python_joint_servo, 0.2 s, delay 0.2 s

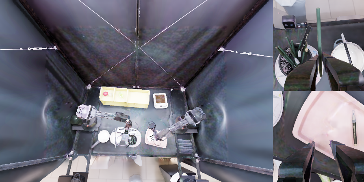R joints 28 -3 31 -6 56 99, -145 -171 97, 3 10 -99, 39 -92 -8, 22. L joints -5 11 0 -39 83 92, -170 78 212, -62 10 -78, 6 99 8, 5. Camera -216 3 1248, 44 -1 -90, 2 -100 2
right.servo_j([0.486, -0.045, 0.543, -0.098, 0.982, 1.721])
right.gripper.move(0.022)
left.servo_j([-0.088, 0.193, -0.002, -0.685, 1.447, 1.610])
left.gripper.move(0.005)

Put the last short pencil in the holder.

right.servo_j([0.724, -0.049, 0.683, -0.362, 0.967, 1.995])
right.gripper.move(0.023)
left.servo_j([-0.009, 0.337, -0.122, -0.877, 1.544, 1.755])
left.gripper.move(0.000)
